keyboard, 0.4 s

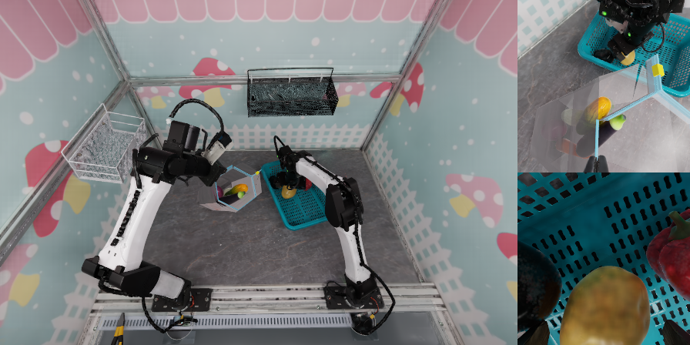R 145 821 582, 4 98 20, 99 -1 -13, 85. L -114 518 433, 48 73 49, 68 4 -73, 1. Camera 876, 0 77 63, 100 0 0

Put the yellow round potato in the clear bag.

R> f4 s1 k1 x19 L> x1
